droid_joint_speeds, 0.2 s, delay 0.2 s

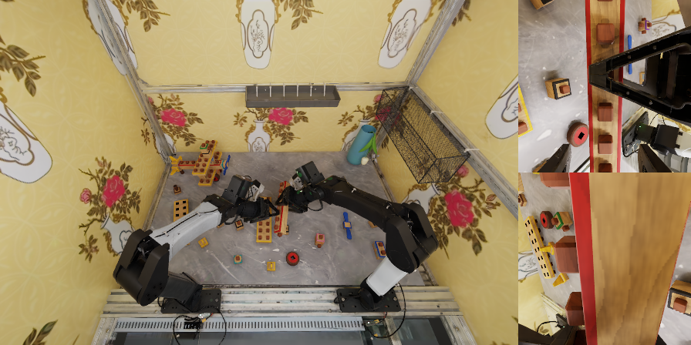R joints 32 96 70 -33 -28 49, 305 -22 153, 14 64 -76, -11 -75 -65, 43. L joints -34 81 54 -22 35 -42, 252 24 179, 14 -77 -62, -14 -63 76, 51. Camera -141 58 882, 65 1 -76, 0 -100 -2

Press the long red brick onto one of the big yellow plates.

[0.00, 0.00, 0.00, 0.00, 0.00, 0.00, 1.00, -0.11, 0.18, -0.01, 0.24, -0.07, -0.09, 0.44]
